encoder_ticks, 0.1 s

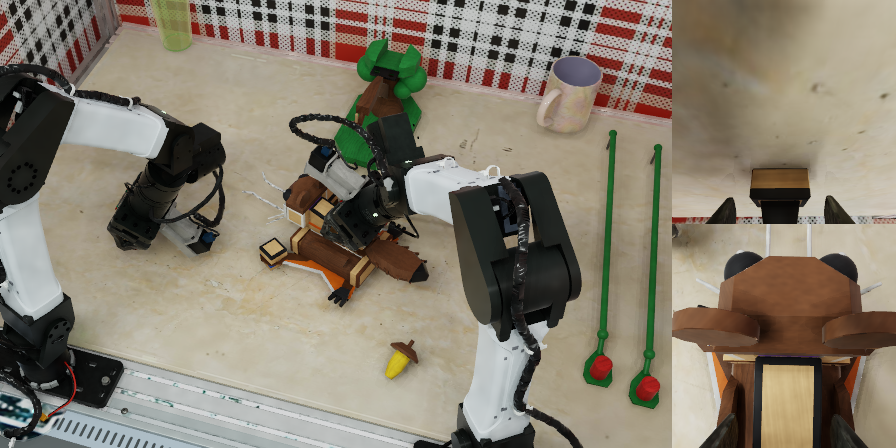R joints 33 98 60 -19 -24 -31, 308 -26 80, 20 60 -77, 95 -32 0, 54. L joints -21 98 54 -57 -27 65, 242 294 26, 0 49 -87, -100 -1 -1, 54. Camera -397 -216 952, 62 17 -77, 27 -96 0
2422,3165,2734,1830,1778,1694,54,1807,3168,2660,1402,1741,2792,54

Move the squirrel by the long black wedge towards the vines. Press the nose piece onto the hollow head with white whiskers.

2422,3165,2734,1830,1779,1694,53,1807,3175,2661,1402,1741,2793,53
